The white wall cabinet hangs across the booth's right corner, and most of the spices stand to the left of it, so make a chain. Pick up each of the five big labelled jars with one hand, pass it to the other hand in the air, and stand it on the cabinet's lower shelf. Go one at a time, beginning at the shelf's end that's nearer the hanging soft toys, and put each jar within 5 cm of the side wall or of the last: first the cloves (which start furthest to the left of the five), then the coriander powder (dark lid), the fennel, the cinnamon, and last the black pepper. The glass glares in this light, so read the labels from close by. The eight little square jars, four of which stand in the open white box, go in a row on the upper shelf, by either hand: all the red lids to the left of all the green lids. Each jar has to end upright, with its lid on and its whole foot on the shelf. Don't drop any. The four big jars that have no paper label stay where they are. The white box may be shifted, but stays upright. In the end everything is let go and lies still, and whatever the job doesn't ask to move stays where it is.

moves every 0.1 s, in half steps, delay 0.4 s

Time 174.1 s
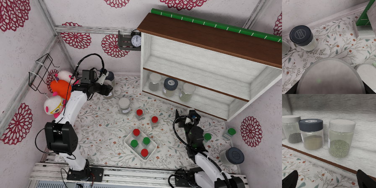C556 R566697355491506599600500509093 L449693395537571560586498449080

R461506442494472496500 L572452422508542496490
R461502446494472496500 L572470422506542496490
R461496448496472496500 L570490422504540496490
R466502462494476496500 L554500433502534496490
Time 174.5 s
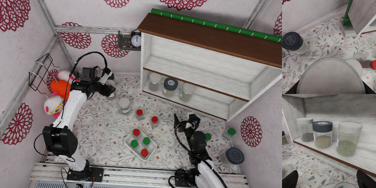C556 R562693347480505598598500520093 L457686388546571553577497436080

R466494462496476498500 L556496433502532496490
R466490458498474498500 L562482432506534496490
R461486452500472498500 L570476424508536494490
R468488460500476498500 L560472433508532492490
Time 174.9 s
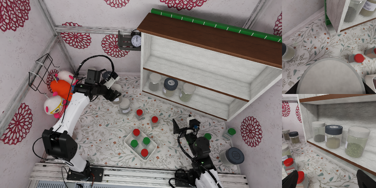C556 R557690339468504595595500532093 L468687378555572543564496423080

R462494464500476498500 L559460439510532491490
R460496464498476498500 L561446442512532491490
R454492461500474498500 L569436440515534489490
R464488468502478500500 L561432446515532489490
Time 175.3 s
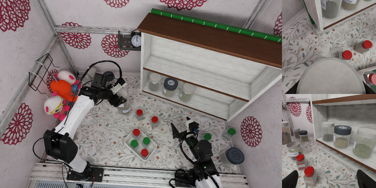C556 R553688334458504591591500542093 L479688370561572534553496415080

R462484474504480500500 L563438444513532487490
R459484480504480500500 L563448440509534489490
R451478479506478502500 L570458434506536492490
R465480486506486502500 L557462445506530492490
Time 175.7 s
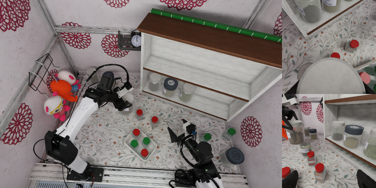C556 R547688330448505586586500552093 L487686364565571528542497409080

R461476490508486502500 L557466447504530492490
R456470494508486504500 L557472449502530494490
R454468497510486503500 L557472449502530494490
R460466498510488505500 L555470449502528494490
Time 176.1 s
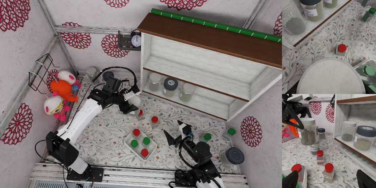C556 R540688326439507579579501562093 L498682356570569520528499404080

R478464499512496507500 L536474460502522492490
R482466503512498507500 L526474468502518492490
R484472505510498507500 L522474471502518492490
R484478509508498506500 L525472473502518494490
